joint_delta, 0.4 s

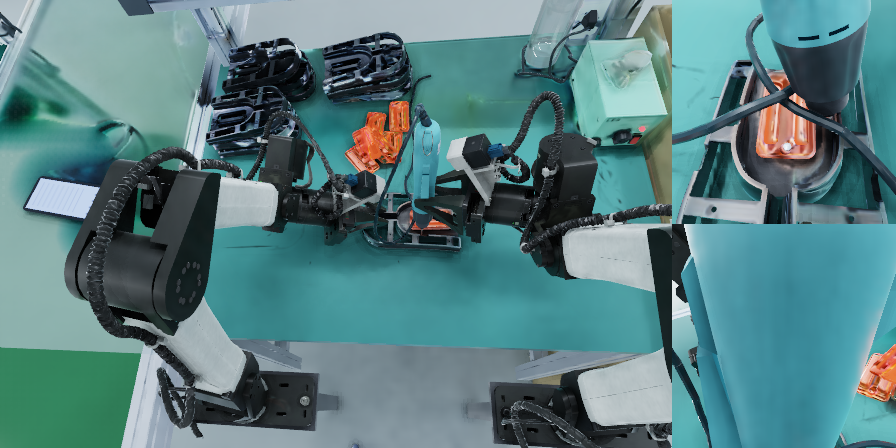R joints 8 93 26 40 -65 -15, 289 -36 120, 25 95 -19, 94 -28 -18, 32. L joints -10 106 41 0 57 61, 292 36 35, 8 -87 -49, -100 -9 -1, 18. Camera 0 0 702, 38 15 -91, 5 -99 -14

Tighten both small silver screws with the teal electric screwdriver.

R502489502593490508468 L500500496496497497482
